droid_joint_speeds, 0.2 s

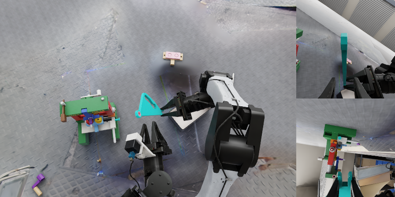R joints -26 128 86 -75 -56 48, 359 -181 167, 13 86 -49, -99 6 -16, 19. L joints -61 99 29 63 -49 -36, 302 -110 258, 98 -20 -8, -13 -85 50, 32. Camera 165 -64 875, 34 -10 -93, -29 -96 0

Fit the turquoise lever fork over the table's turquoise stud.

[0.00, 0.00, 0.00, 0.01, 0.01, 0.00, 1.00, 0.10, 0.30, 0.21, 0.19, 0.07, 0.09, 0.65]
